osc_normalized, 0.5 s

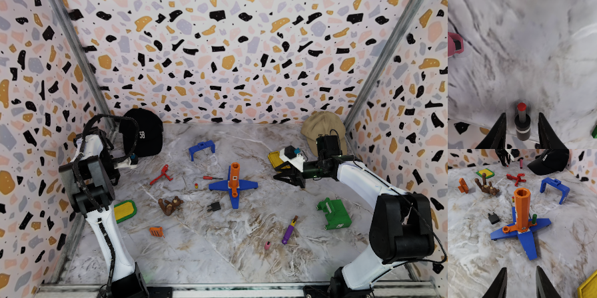R 354 -145 164, 23 84 -49, 97 -25 1, 30. L 419 486 24, 0 1 -100, -88 -47 -1, 34. Camera -139 70 867, 65 -3 -76, -2 -100 3

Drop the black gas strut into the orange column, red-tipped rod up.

[0.000, 0.000, 0.000, 0.000, 0.000, 0.000, 0.36, -0.004, -0.002, 0.000, -0.004, 0.001, 0.000, 0.29]
